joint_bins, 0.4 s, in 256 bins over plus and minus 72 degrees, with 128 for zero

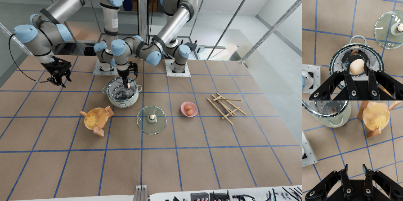R joints 50 -105 120 -111 -87 -114, 402 -510 224, 10 -3 -99, 96 -26 10, 56. L joints -132 -108 -94 -67 90 -141, 356 -127 168, -1 -1 -100, 99 15 -1, 51. Camera 870 11 807, -50 6 -86, 3 100 6

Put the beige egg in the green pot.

128 128 128 128 128 128 161 128 123 122 139 128 128 32
